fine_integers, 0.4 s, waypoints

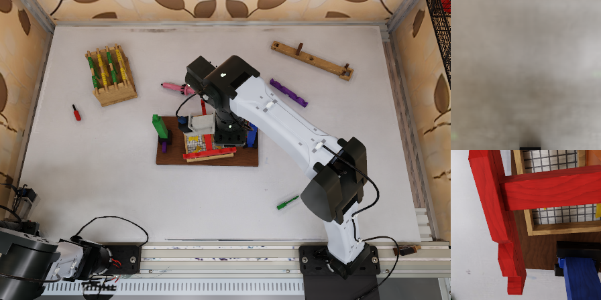R 277 -29 157, -6 -2 -100, 100 -2 -6, 21. L 54 483 22, 0 0 -100, -4 -100 0, 24. Camera 7 -18 856, 33 0 -94, 0 -100 0
27741,-2880,15661,-22218,-21790,938,2073,5387,48267,2157,-31401,637,49,2430

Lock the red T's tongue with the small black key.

27766,-2910,15576,-22197,-21816,1015,2104,5373,48094,1443,-31447,721,-17,2430
